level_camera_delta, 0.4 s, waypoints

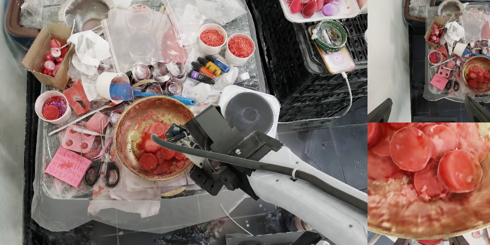R 79 663 105, -17 98 11, 58 1 82, 42. L -282 361 144, -2 88 47, 100 -2 9, 92. Camera 678, 5 95 30, 100 -5 0

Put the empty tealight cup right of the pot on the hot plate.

R495482506504500503508 L500500500500500500500
